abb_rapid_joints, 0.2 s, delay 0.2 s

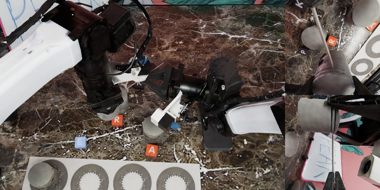R joints 26 111 46 66 -52 -95, 349 10 157, 23 97 -1, -7 2 100, 2. L joints -34 108 102 -83 -1 30, 294 103 156, 0 0 -100, -91 -42 1, 58. Camera 5 0 713, 48 2 -88, 1 -100 -2
T_ROB_R: MoveAbsJ [26.0,111.4,45.8,65.6,-51.8,-94.7], vmax, fine, tool0;
T_ROB_R: g_MoveTo 2.3;
T_ROB_L: MoveAbsJ [-33.8,108.3,102.3,-83.3,-0.7,29.9], vmax, fine, tool0;
T_ROB_L: g_MoveTo 57.8;

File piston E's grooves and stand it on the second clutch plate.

T_ROB_R: MoveAbsJ [26.5,111.2,45.5,64.7,-51.0,-95.5], vmax, fine, tool0;
T_ROB_R: g_MoveTo 0.0;
T_ROB_L: MoveAbsJ [-33.8,108.3,102.3,-84.1,-1.2,76.5], vmax, fine, tool0;
T_ROB_L: g_MoveTo 17.2;
